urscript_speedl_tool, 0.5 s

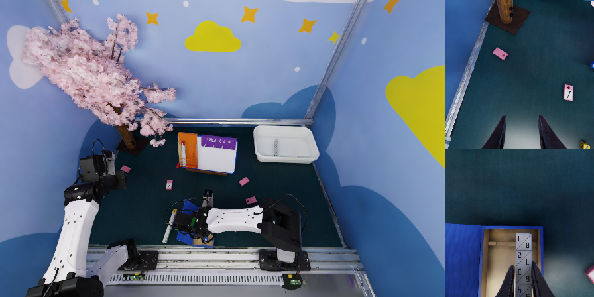R -54 825 295, 4 84 54, 100 0 -8, 16. L -415 683 399, -13 75 65, 98 0 19, 35. Camera 894, 1 78 63, 100 -1 0

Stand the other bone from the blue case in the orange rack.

speedl(in_tool([0.025, -0.048, 0.016, 0.14, -0.21, 0.08]), a=5) # right
rq_move(255) # right
speedl(in_tool([0.002, 0.012, -0.001, 0.00, 0.03, 0.05]), a=5) # left
rq_move(161) # left
